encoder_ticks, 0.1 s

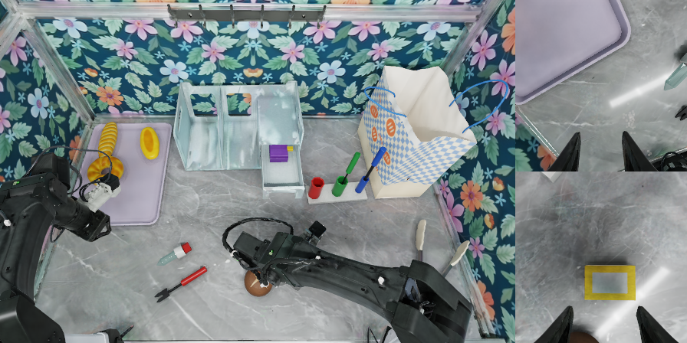R joints 58 98 66 -61 28 104, 216 -106 75, 36 -30 -88, -69 -72 -4, 62. L joints 17 85 72 -68 9 43, 277 368 142, 15 -7 -99, -47 -88 -1, 39. Camera -5 -2 853, 53 -1 -85, 0 -100 1
2709,3164,2796,1354,2362,3230,62,2238,3012,2866,1277,2147,2541,39

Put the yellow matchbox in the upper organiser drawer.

2716,3185,2783,1349,2378,3251,63,2238,3012,2866,1277,2147,2541,40
